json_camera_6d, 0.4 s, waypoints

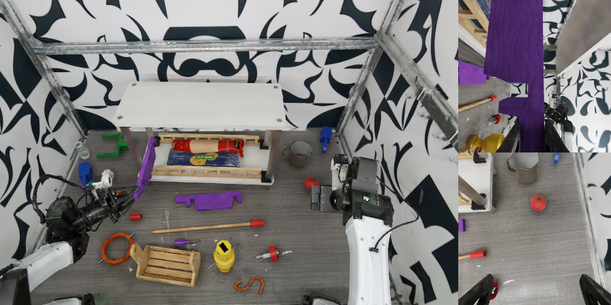R 281 123 753, 6 8 99, 100 6 -7, 92. L -273 115 788, 82 -43 38, -1 -67 -74, 24. Camera 889, -1 -63 -77
{"right": {"position": [0.281, 0.123, 0.753], "rotation": [0.065, -0.995, 0.074, 0.996, 0.060, -0.068], "gripper": 0.092}, "left": {"position": [-0.273, 0.115, 0.788], "rotation": [-0.574, -0.603, 0.554, -0.010, -0.671, -0.741], "gripper": 0.024}}

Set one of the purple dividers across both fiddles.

{"right": {"position": [0.282, 0.123, 0.753], "rotation": [0.067, -0.995, 0.073, 0.996, 0.062, -0.069], "gripper": 0.092}, "left": {"position": [-0.270, 0.041, 0.865], "rotation": [-0.576, -0.643, 0.505, 0.008, -0.622, -0.783], "gripper": 0.000}}
